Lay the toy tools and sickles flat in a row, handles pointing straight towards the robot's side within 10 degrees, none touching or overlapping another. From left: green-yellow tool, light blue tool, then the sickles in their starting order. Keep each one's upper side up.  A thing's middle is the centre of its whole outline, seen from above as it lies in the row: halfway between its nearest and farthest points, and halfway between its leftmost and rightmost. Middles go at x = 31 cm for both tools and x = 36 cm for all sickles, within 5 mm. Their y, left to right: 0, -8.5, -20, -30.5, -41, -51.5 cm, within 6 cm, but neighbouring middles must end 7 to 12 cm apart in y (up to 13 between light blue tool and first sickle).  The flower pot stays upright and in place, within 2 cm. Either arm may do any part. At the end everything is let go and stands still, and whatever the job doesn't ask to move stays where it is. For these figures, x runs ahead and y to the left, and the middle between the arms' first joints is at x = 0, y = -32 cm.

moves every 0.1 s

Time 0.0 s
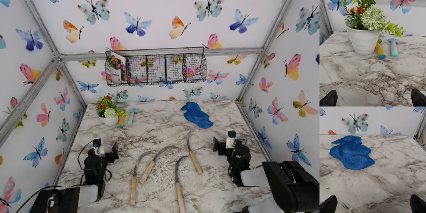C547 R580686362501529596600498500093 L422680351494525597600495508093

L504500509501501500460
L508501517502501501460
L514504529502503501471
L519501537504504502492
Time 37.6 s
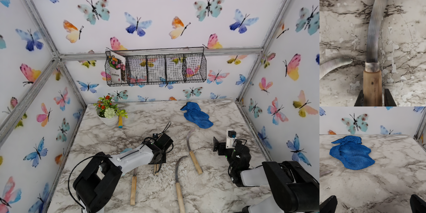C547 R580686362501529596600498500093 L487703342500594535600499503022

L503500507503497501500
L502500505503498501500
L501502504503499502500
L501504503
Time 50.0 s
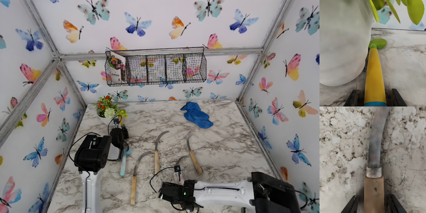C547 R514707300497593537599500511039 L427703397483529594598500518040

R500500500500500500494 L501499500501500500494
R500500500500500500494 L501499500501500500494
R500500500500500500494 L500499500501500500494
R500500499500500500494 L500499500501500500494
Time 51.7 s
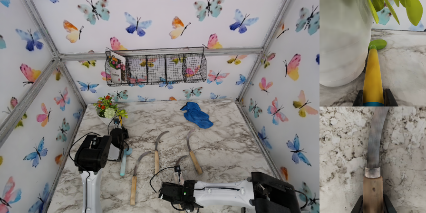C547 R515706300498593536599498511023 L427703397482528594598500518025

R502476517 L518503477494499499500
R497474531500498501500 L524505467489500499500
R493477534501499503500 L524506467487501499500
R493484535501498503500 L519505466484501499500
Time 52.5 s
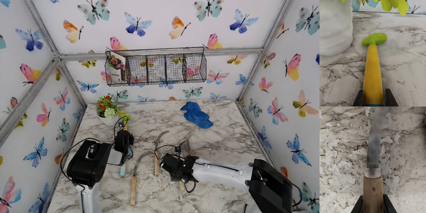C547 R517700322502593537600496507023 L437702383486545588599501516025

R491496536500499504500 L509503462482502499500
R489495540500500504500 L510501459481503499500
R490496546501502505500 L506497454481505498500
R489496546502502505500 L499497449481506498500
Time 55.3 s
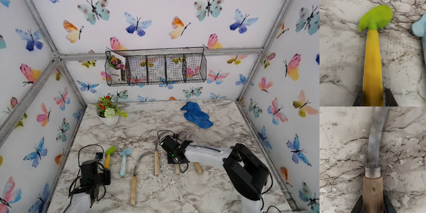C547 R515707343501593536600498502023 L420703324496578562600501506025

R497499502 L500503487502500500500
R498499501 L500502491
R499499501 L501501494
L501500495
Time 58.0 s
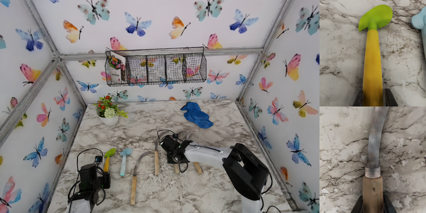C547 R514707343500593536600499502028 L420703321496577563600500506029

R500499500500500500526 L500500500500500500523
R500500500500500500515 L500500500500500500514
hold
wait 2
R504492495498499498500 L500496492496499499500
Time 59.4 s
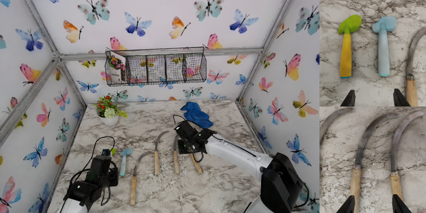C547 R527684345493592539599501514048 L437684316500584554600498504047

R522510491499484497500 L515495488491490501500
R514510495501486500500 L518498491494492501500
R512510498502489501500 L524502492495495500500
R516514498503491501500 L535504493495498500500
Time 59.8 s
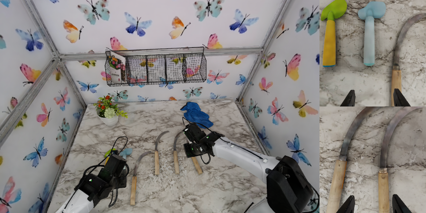C547 R534689344492593537597500523048 L446685312500589545600497505047

R512510499502493501500 L525501497497497499500
R506511498502494501500 L522504499497497500500
R502512499502495502500 L521505499498497499500
R502516496501496501500 L525506500499499500500
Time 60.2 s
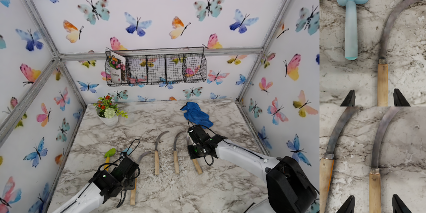C547 R537693344491593537597500525048 L454689310501592539600498503047

R501511496501497501500 L519503502
R501509497 L513504505502498499500
R500510496500498500500 L509505506503498499500
R502511494 L508508505502499500500
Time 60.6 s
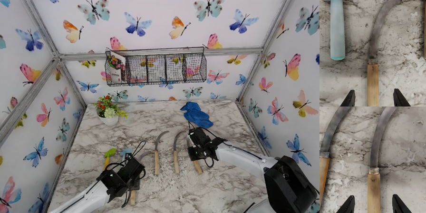C547 R538696344490592537597500525048 L459691310503592538600496502047

R502511494498498499500 L506511502
R502510494498498499500 L503509501
R501509494498498499500 L500508500500500502500
R501509494498498499500 L498508499500500503500
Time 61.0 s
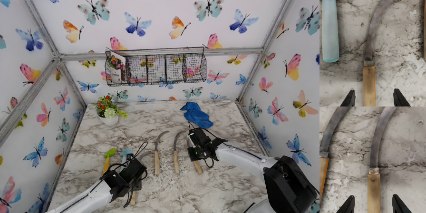C547 R538696343490592537597500525048 L460694310503592538600496502047

R501509494498498499500 L496510498499500504500
R501508494498498499500 L495511497499500504500
R501509494498498499500 L496510497499500504500
R501509494498498499500 L497507498500500504500
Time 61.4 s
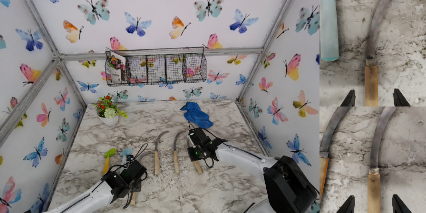C547 R538696343490592538597500525048 L459696310502593537600497502047

R501509494498498499500 L498504499500500503500
R501508494498498499500 L498503500500500503500
R501508494498498499500 L497503500500499503500
R501507494498498499500 L497503499500499503500
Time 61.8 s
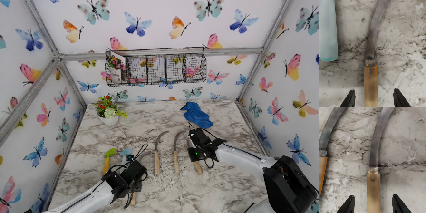C547 R538697343490592537597500525048 L460696310502593537600497502047

R501506495 L497503499500500503500
R501506496 L497503499500500503500
R501505496 L497503499500500503500
R500505496 L497503499500499503500
R500505496 L497502499500499503500
R500505496 L497502499500499503500
R500505496 L497502499501500503500
R500505496 L497502499
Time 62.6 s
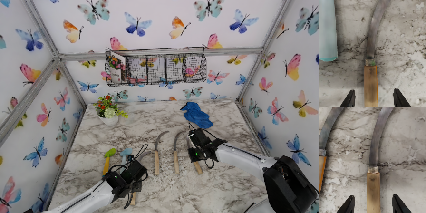C547 R538697343491592537597500525048 L459697309502593537600497501047

R500504497 L497502500
R500503498 L497501500
R500502499 L498500501
L497501500
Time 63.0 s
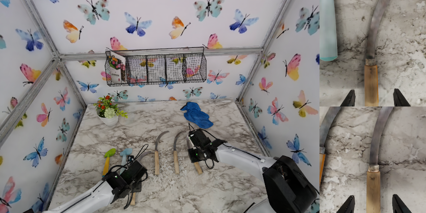C547 R538698342491593536596500527048 L459697309502593537600498501047

L498501501
L498501501
L498500500
L497500500
L497500500
L497501500
L497501500
L497501500
R499506502501501501500 L499507502502498501500
R498511505 L500512504503498500500
R498511504502501501500 L501512504
R498510504 L501510504
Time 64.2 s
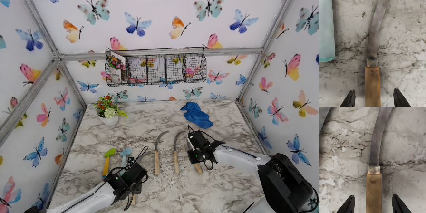C547 R538702342491593536596499527048 L459700309501593537600498502047

R498507504 L502508505
R498507504501501501500 L501509503501499501500
R499506503 L500508502
R500506501 L499507501
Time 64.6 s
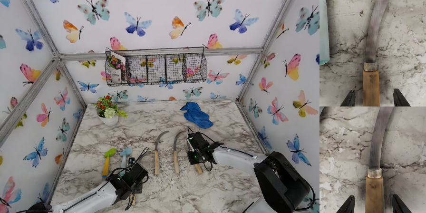C547 R538705342490593536596500527048 L460703310501593537600498502047

R500505500 L497507500500498502500
R501506499499501500500 L496508499
R500505500 L497507499
R500502500 L497504500
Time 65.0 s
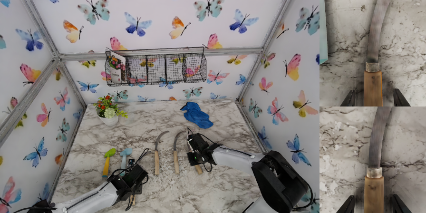C547 R539707342491593535596499527048 L459705309500593537600499502047

L498502501
hold
L498501500
L498501500
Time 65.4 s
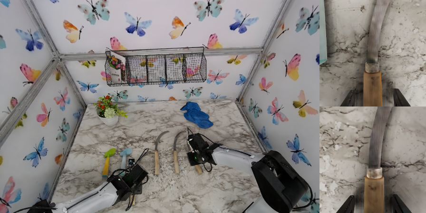C547 R538707342491593535596499527048 L459705309501593537600499502047

L498501500
L498501500
L498501500
L498501500
L498501500
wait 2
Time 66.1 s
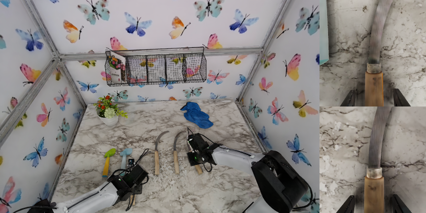C547 R538707342491593535596500526048 L459705309499593538600499503047

hold
R500500501500500500495 L499501499499500501495
R500500501500500500495 L500500499499500501495
R500499501501500500494 L500500499500501500494
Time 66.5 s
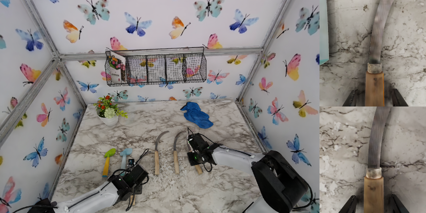C547 R539707342491593535597500526043 L458706309499593537600500503043

R499500501501500500494 L500499500500501500494
R499500501500500500494 L500499500500500500494
R500500500500500500494 L500499500500500500494
R500500500500500500494 L500499500500500500494
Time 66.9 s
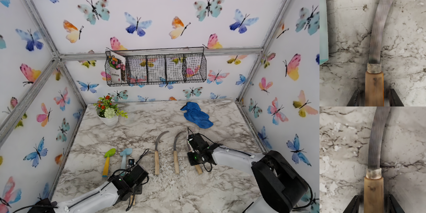C547 R539707342491593535597500526035 L459706309499593537600500503034

R500500500500500500494 L500499500500500500494
R500500500500500500494 L500499500500500500494
R500500500500500500494 L500499500500500500494
R500500500500500500494 L500499500500500500494
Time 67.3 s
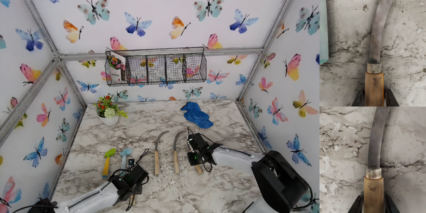C547 R539707342491593535597500526027 L459706309499593537600500503026

R500500500500500500494 L500499500500500500494
R500500500500500500494 L500499500500500500494
R500500500500500500494 L500499500500500500494
R500500500500500500494 L500499500500500500494
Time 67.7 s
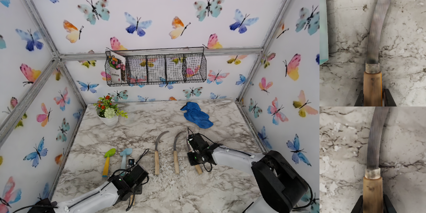C547 R539707342491593535597500526023 L459706309499593537600500503022

R500500500500500500495 L500499500500501500495
R500500500500500500495 L499499500500500500507
R500500500500500500507
hold
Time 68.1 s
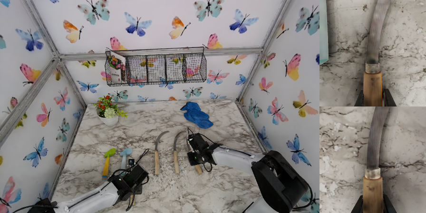C547 R539707342491593535597500526022 L459706309499593537600500503022

R502491497499502499500 L498491499499501501500
R505482495498504498500 L497483498498502502500
R506477498498509499500 L502477513499503501500
R506472505501514500500 L508474528502504498500
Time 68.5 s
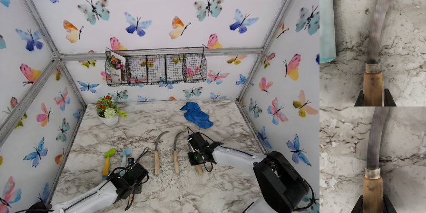C547 R539705341493594533598500521022 L458701311498593537600501502022

R505475508503513500500 L508481528502504498500
R504482509504512500500 L507491531500503499500
R504488509504512499500 L508497535499503499500
R503489511504511500500 L509498540500502498500
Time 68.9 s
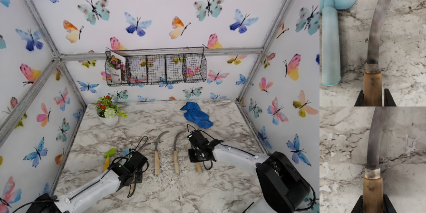C547 R540702343496594534600501510022 L458698320497593536600502503022

R501497512505509500500 L510497545502502497500
R500506511504506499500 L512495547503502496500
R500510509503504499500 L511495540502502496500
R501512505502502498500 L511498537503502496500
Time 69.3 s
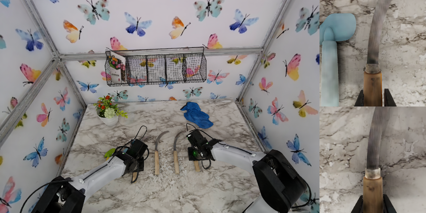C547 R540703345496593536600502504022 L459698332496593536600502504022

R503511501501501497500 L509501533503502496500
R504511499500501497500 L509503531503501496500
R503508500500501497500 L508505527503501496500
R503505501 L508506522503501496500
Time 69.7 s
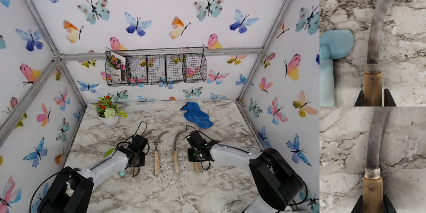C547 R540706344497594535600502503022 L460700338497593537600502505022

R502502501 L507508518503502496500
R502502501502500498500 L507507517503501496500
R502502501502500497500 L506506514503501496500
R502501501502500497500 L505507510502501497500
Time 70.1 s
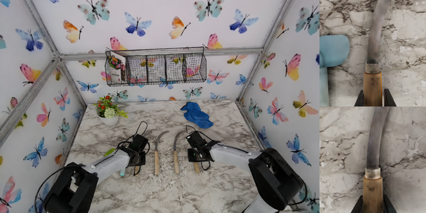C547 R540706344497594535600502503022 L461702340497593537600501505022

R502500502502500497500 L503508507
R502501501 L502510505500501498500
R502501501 L501509504
R502501501 L501508503
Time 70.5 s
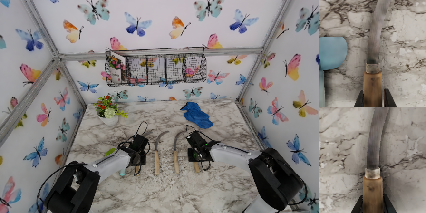C547 R540706344497593535600502503022 L461703341497593538600501505022

R502501501 L501506503
R502501501 L501505504
L501505503
L501505503
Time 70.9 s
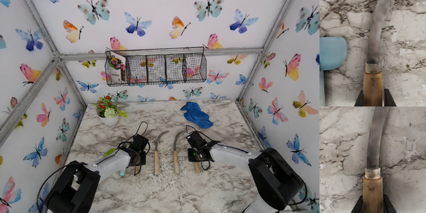C547 R541706345498593536600501503022 L461704341497593538600501505022

L501505503
L501505503
L501505503
L501504503
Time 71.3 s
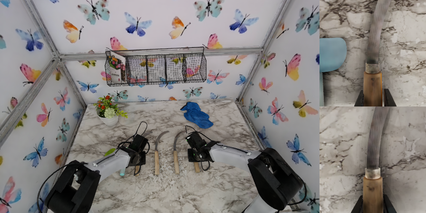C547 R541706345499593537600500503022 L461704341498593538600500505022

L502503502
L502501501
hold
hold
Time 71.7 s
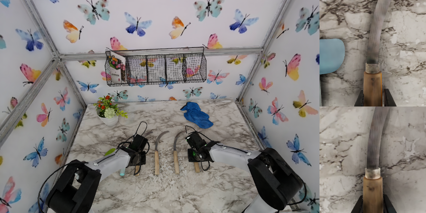C547 R541706345500593537600499503022 L461705342499593538600499504022

hold
R500500500499500500528 L500501500500500500528
R500500500499500500528 L500501500500500500528
R500500500499500500517 L500501500500500500517
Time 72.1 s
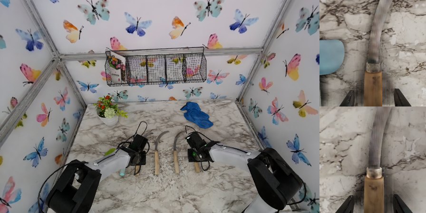C547 R541707345500593537600499503049 L461705342499592538600499504048

hold
hold
L499501499
R502492496498500500500 L497494495497500501500
R504485493496500499500 L495488491496500502500
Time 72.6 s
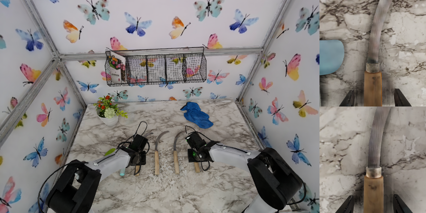C547 R541707344500594535600498503049 L461705341499593537600500504049

R504473493497500499500 L495475491496500502500
R502461495 L497461495
R501454496 L500451499
R500453497 L501450499
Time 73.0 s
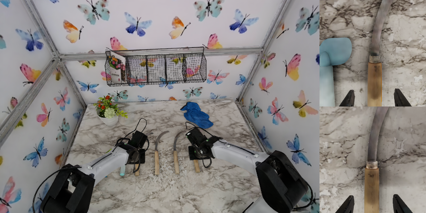C547 R541698344501594534600498503049 L461696341498593536600500504049

R500460494501500501500 L500459495501500500500
R500466491 L499466492
R500473491501500501500 L500472491501500500500
R499475494502501502500 L501473494
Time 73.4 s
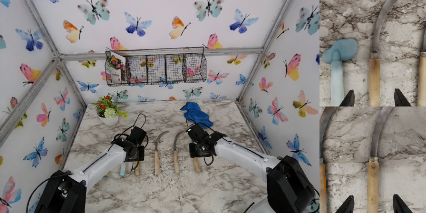C547 R541690343501594534600498504049 L460689340498594535600501504049

R500480497503501502500 L502478497
R499484499503501502500 L502482499
R500487500503501502500 L502485499503500499500
R499488500503501502500 L502486499503500499500
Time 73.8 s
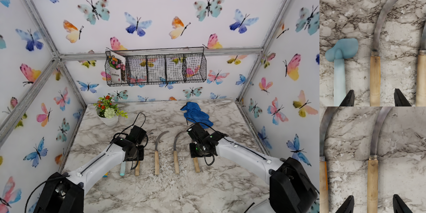C547 R541688342501594534600498504049 L460687339498594535600501504049

R499487501503501502500 L503486499503500498500
R499487501503501502500 L503486499503500499500
R499487501503501502500 L503487499
R499487501503501502500 L503488499
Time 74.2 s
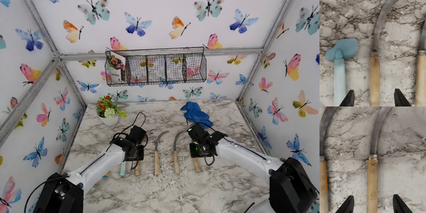C547 R541688342501594534600497504049 L460687339498594535600500504049

R499487501503501502500 L502487499
R499489501503501502500 L502487499
R499491501503501502500 L503488499
R499492501502501502500 L503487499
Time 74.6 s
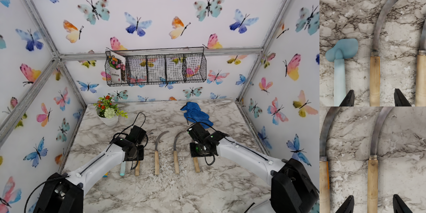C547 R541687342500594534600498504049 L460687339498594535600500504049

R499492501 L502487499
R499493501 L502487499
R499493501 L502487499
R499493501 L502487499
R499493501 L502487499
R499493501 L502489500
R499493501 L502492501
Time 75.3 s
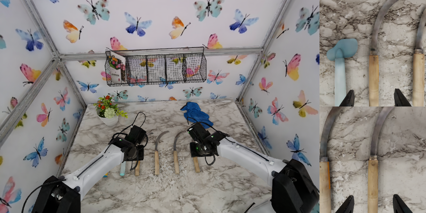C547 R541686342500594535600499504049 L461684339499593537600500503049

R499495501 L501496502
R499497500
L500498501
L500499502
L500499502
L500498502
L500498502
L500499502
L500499502
L500499502
L500499502
L500498502
L500499502
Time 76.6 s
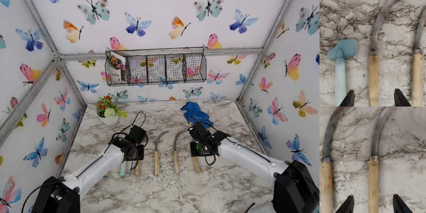C547 R541685342499593536600500503049 L461684339499593537600500504049

L500499502
hold
hold
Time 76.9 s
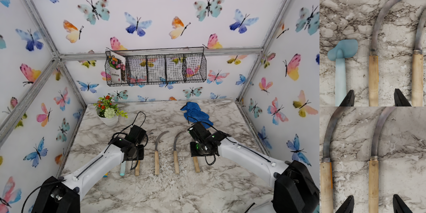C547 R541685342499593536600500503049 L461684339499593537600500504049

done
